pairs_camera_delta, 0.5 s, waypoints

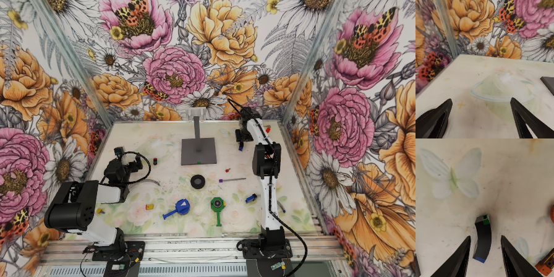R 204 11 1091, -1 42 91, 100 -5 4, 51. L -401 93 938, -15 -57 81, 99 -14 9, 96. Camera 887, 0 -64 -77

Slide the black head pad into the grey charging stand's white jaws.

R: position x=-1 y=+11 z=+11 rotation rx=-0.4 ry=-0.2 rz=+0.1 grip=-1
